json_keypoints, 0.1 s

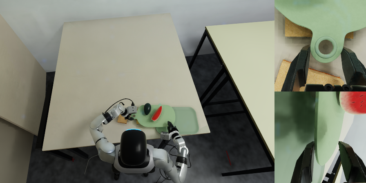R 245 -229 64, 86 27 -44, 42 11 90, 34. L 300 22 45, 5 -56 -82, -99 -13 3, 42. Camera -132 -14 1154, 50 1 -87, 4 -100 1
{"right": {"points": [142.5, -262.2, 116.7, 233.8, -232.5, 39.9, 256.8, -226.3, 88.8]}, "left": {"points": [294.2, 89.3, 144.2, 269.3, 17.5, 46.3, 331.2, 25.8, 44.3]}}

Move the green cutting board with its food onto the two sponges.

{"right": {"points": [146.0, -213.0, 115.4, 234.9, -179.6, 37.2, 257.8, -171.3, 85.5]}, "left": {"points": [297.1, 136.7, 146.5, 292.3, 67.2, 48.3, 312.2, 69.4, 47.8]}}
